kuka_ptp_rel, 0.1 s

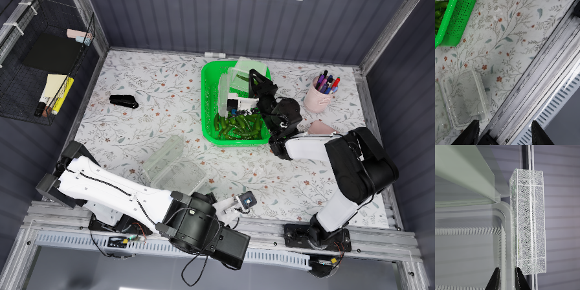R joints 32 98 43 67 5 -96, 418 -65 257, 88 43 20, -21 -3 98, 12. L joints -107 89 86 -83 -30 -45, 4 15 202, 46 -20 -87, -79 -53 -30, 49. Camera -158 12 854, 48 2 -88, 8 -100 2

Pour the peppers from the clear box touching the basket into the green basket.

R: PTP_REL {A1 -0.09, A2 -0.19, A3 0.02, A4 -0.39, A5 -0.22, A6 0.06}
R: GRIP(0.0)
L: GRIP(50.5)
